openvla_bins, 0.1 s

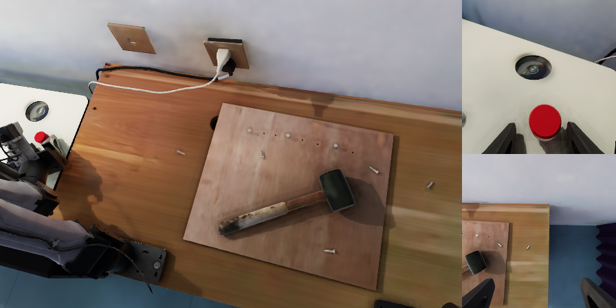R 429 -20 386, 18 -17 97, 97 16 -16, 92. L -464 -26 800, -24 -65 72, 94 -35 0, 55. Camera 709, -11 -32 -94

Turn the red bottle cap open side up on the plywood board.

128 128 128 128 128 128 255 127 128 128 128 127 127 140
